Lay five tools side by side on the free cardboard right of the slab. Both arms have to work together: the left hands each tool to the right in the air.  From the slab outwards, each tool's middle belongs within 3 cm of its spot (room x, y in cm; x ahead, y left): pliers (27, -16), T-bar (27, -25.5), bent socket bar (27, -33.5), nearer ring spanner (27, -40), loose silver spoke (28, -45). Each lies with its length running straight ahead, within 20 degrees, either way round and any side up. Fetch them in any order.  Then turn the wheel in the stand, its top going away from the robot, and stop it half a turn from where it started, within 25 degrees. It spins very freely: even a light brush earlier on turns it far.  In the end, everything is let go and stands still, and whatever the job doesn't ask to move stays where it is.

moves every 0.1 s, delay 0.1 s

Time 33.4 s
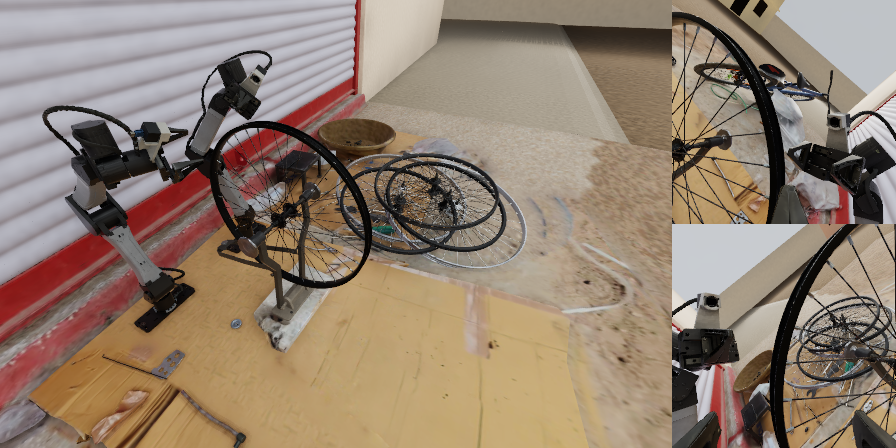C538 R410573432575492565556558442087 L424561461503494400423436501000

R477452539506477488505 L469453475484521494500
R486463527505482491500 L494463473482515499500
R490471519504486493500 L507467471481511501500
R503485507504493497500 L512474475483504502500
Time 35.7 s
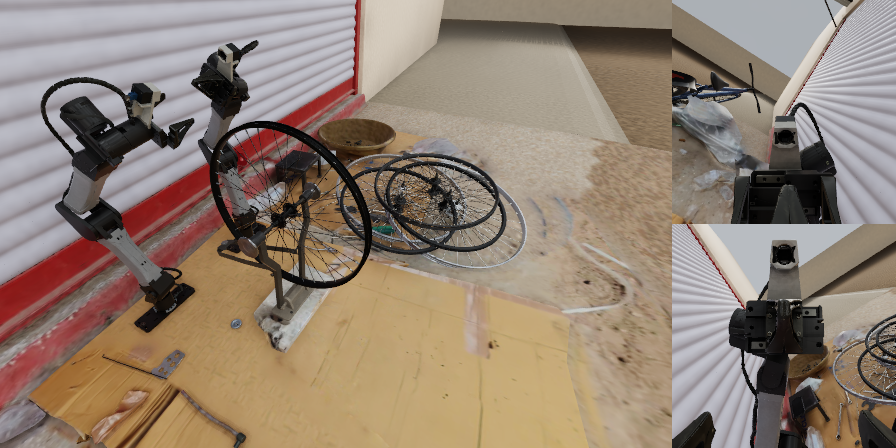C538 R401559445555480581576552461091 L413545449472471409425447540000

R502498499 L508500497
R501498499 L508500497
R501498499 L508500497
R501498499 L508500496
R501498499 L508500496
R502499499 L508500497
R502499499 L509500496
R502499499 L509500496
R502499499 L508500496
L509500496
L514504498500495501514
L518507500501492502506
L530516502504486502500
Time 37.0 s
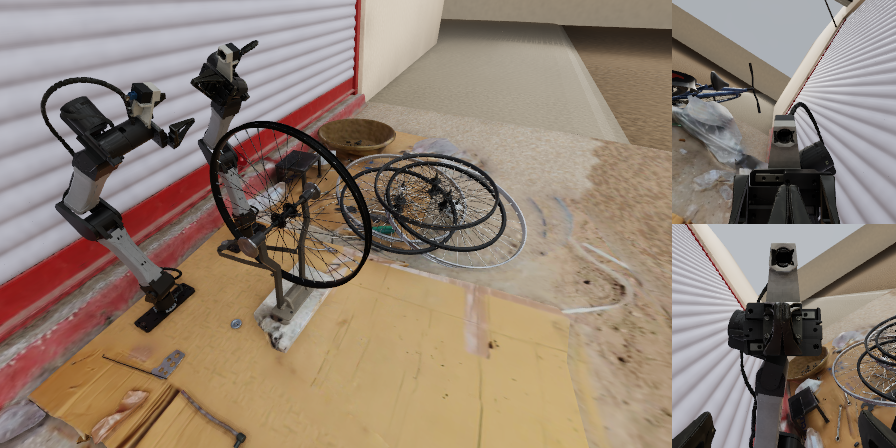C538 R402559445555480581576552461091 L414545449473471408425446538009

L538523505506481502500
L553537507510476503506
L564548507513474504506
L573557508515475506507
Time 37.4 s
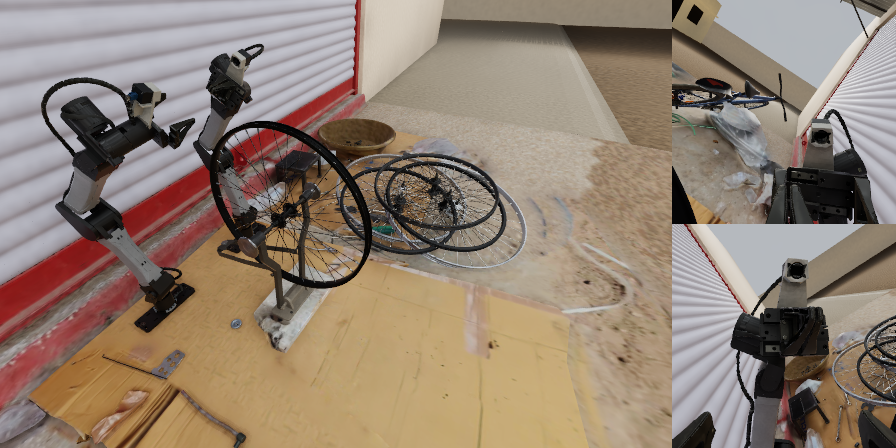C538 R402559445556480581576552461091 L426553452496478403420443516007

L576562509515476506505
L575566512515479507506
L571566515515481506500
L565566519515482504505
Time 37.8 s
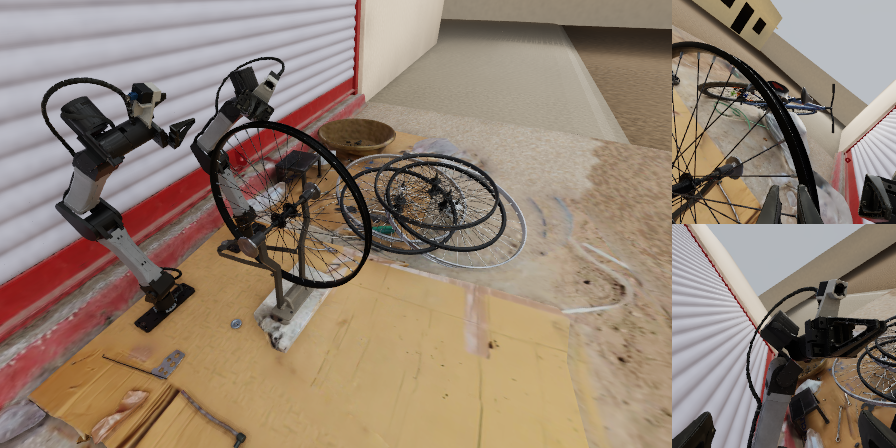C538 R402559445556480581576552461091 L449571456522493403425435488014

L564567520515483504500
L563573522516484505506
L562575523517484506500
L557579524518485506506
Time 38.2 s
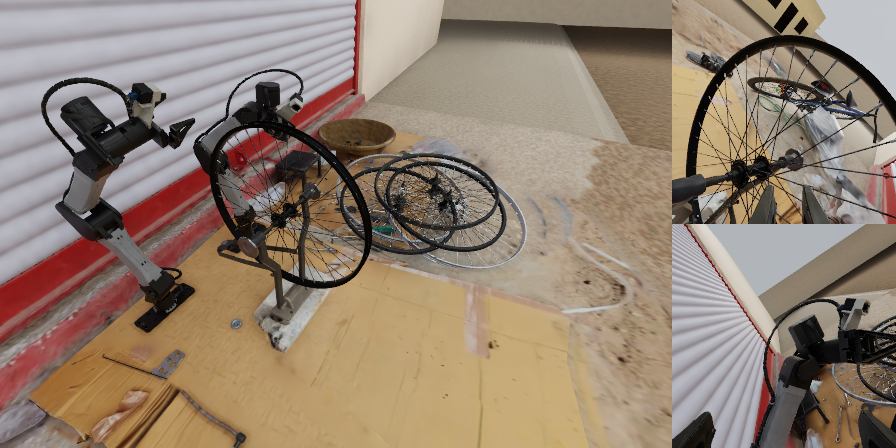C538 R402559445556480581576552461091 L467591463537508408434433467020

L552581524519487505500
L546584524521488505505
L543585524523490506500
L538588523525492506505
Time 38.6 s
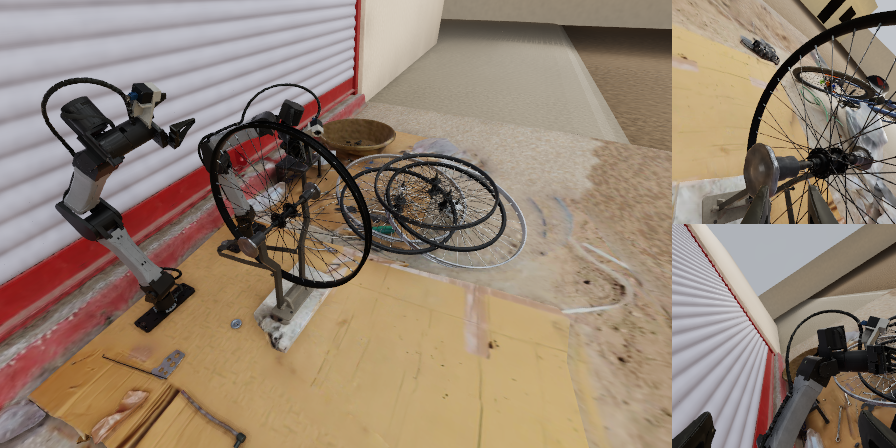C538 R402559445556480581576552461091 L481615469547528416445435447026

L534590523526493507500
L527594522528495508506
L523595522530496508500
L518595521531499508506
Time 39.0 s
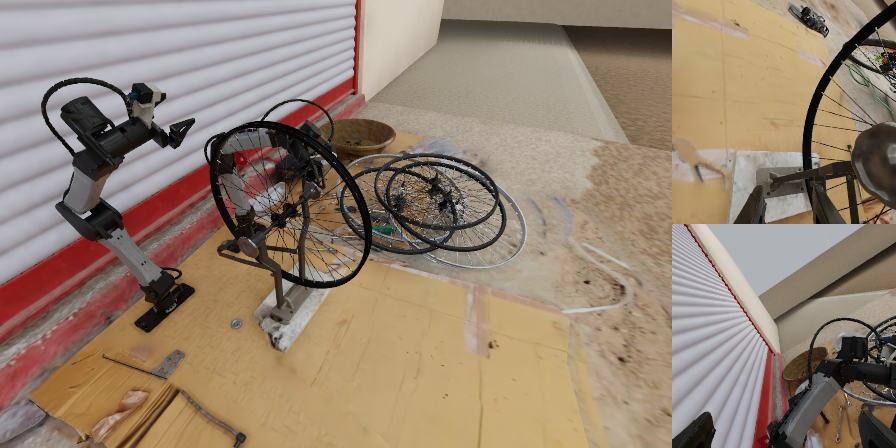C538 R402559445556480581576552461091 L489641475548552429455446429033

L514596521532501509500
L509596520534503510505
L507596521535504510500
L504595523535504510506
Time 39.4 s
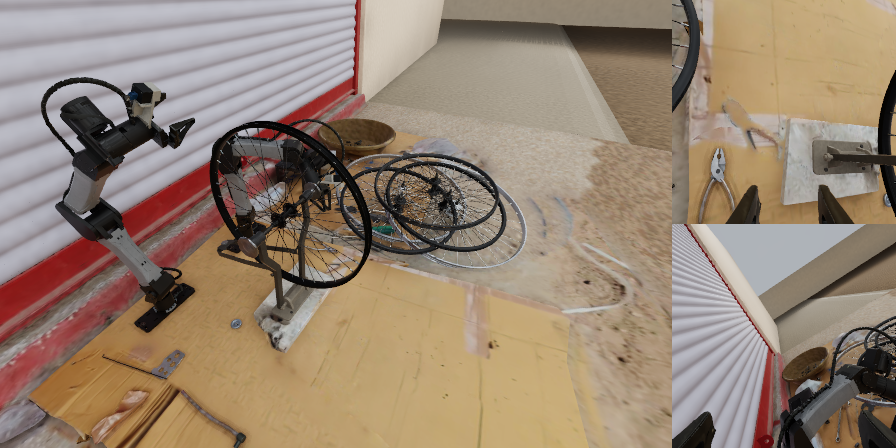C538 R402559445556480581576552461091 L492669479538577448459464416039

L504593525535505509505
L504584525533504508505
L505575525530504507500
L505557522524503504500
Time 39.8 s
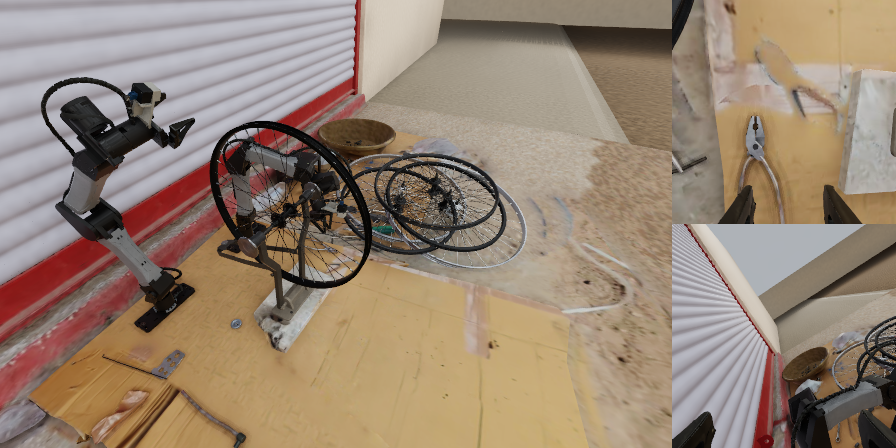C538 R402559445556480581576552461091 L491696484525593473457486411045

L505543519518502503500
L503526513512502501500
L502516508507502500500
L500512505505502500500
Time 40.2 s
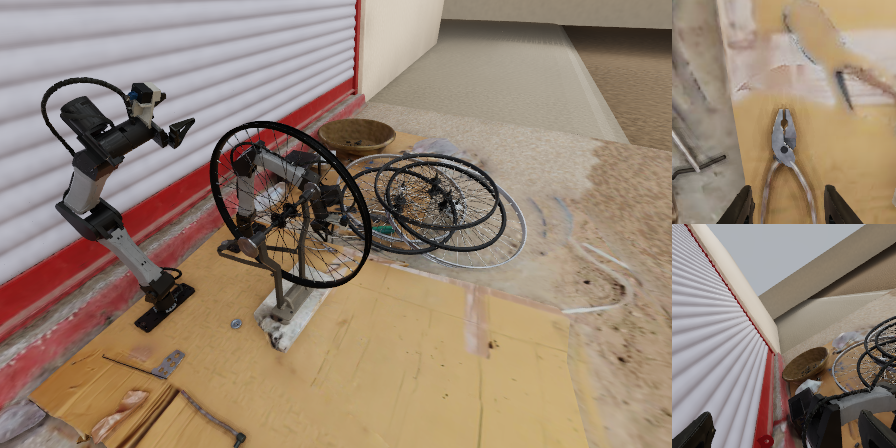C538 R402559445556480581576552461091 L492704488524596486456497410045

L498511504503501501500
L497511503502501502500
L496511503502501502500
L496511503502501502500
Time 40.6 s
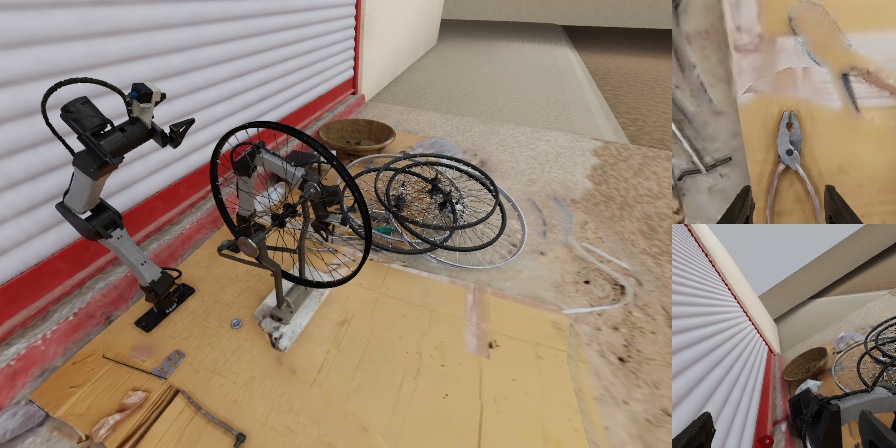C538 R402559445556480581576552461091 L493704488525596486456499410045

L496511503502501503500
L496510502502501503500
L496510502502501502500
L496510503502501502500
L496510502502501503500
L496510502502501503500
L497518501502501503500
L499527500502501502500
L500539498502501503500
L501548497502501503500
L503546498
L504542499
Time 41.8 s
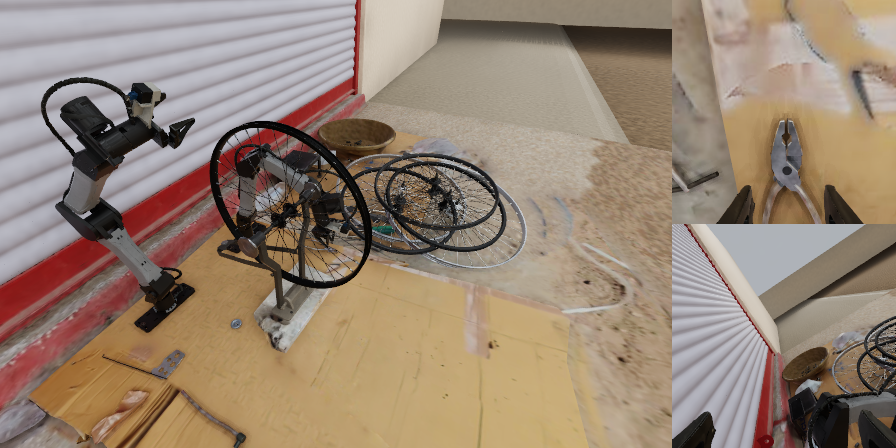C538 R402559445556480581576552461091 L493715487522597487455498411045

L504531500
L503525500
L501518500
L499514501
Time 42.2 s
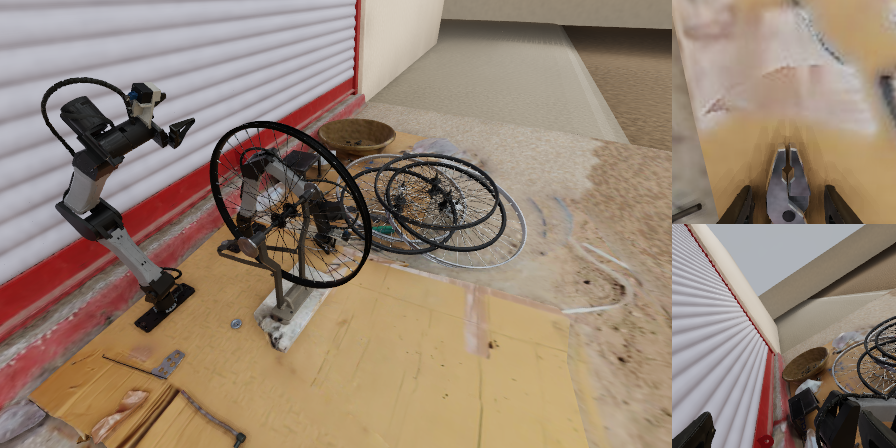C538 R402559445556480581576552461091 L495721487524596487455499411045

L496514502
L494514503
L494509502501500503500
L495503502501500503500
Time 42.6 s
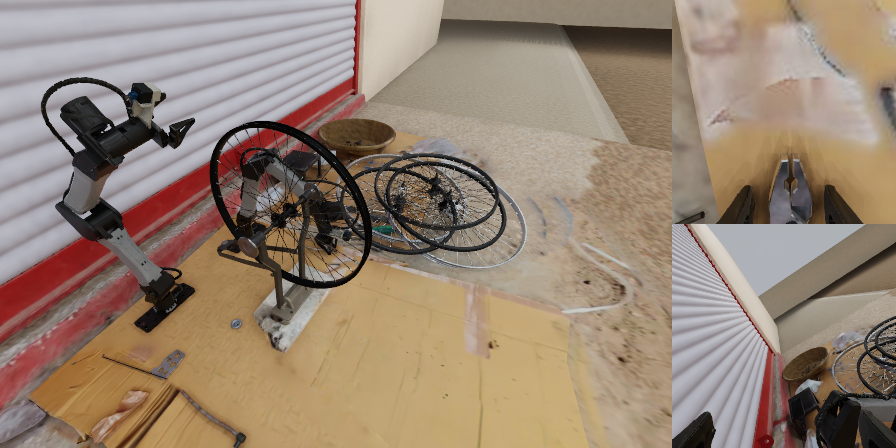C538 R402559445556480581576552461091 L496721486525596487455500411045

L495503502501500503460
L495503502501500503460
L495503502501500503476
L495503501501500503476
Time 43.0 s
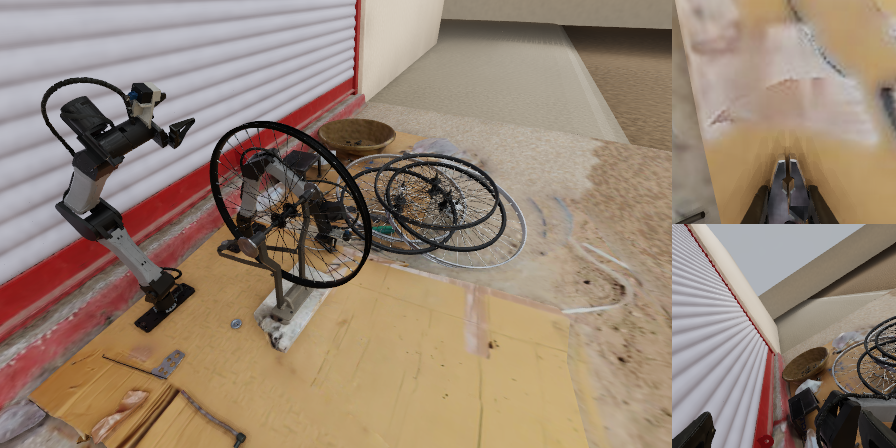C538 R402559445556480581576552461091 L496721487525596487455500411025

L495503501501500503476
L495497502501500503490
L495490502501500503490
L491477508
L489464513
L486455520
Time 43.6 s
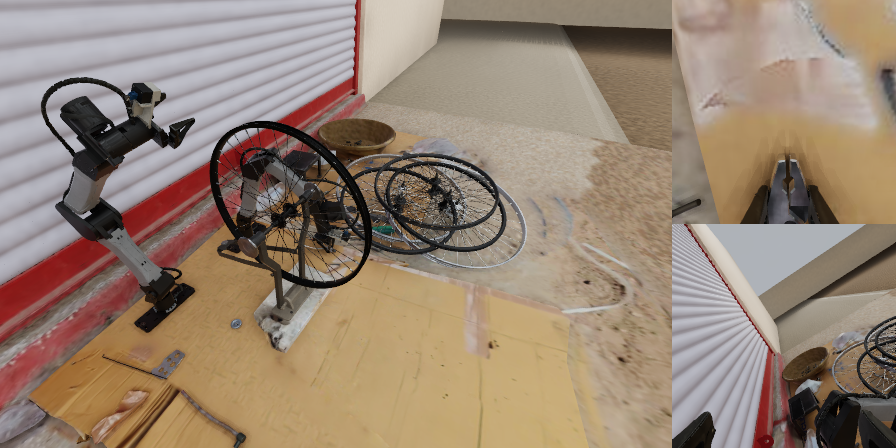C538 R402559445556480581576552461091 L491720488518598488455498411025

L485448526498501495490
L487454524498501494490
L486465518498502495490
L488481507498503498490
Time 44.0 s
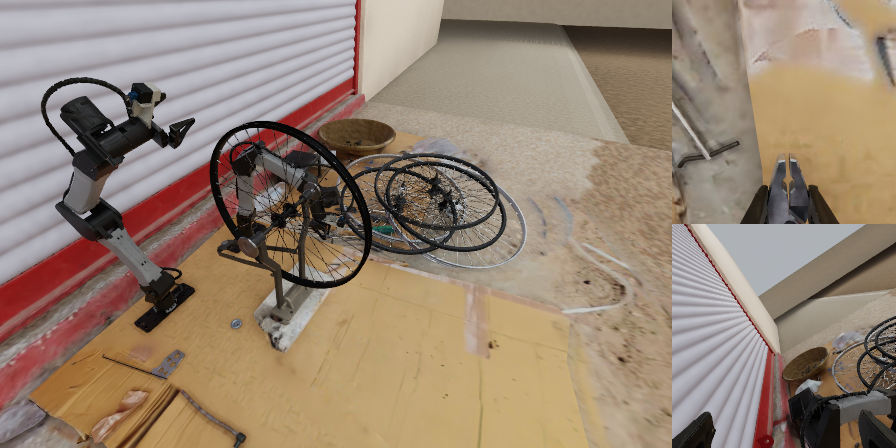C538 R402559445556480581576552461091 L488707496523597489457500410025

L491490501498503499490
L497496498498502500490
L501499496499501499490
L502498496
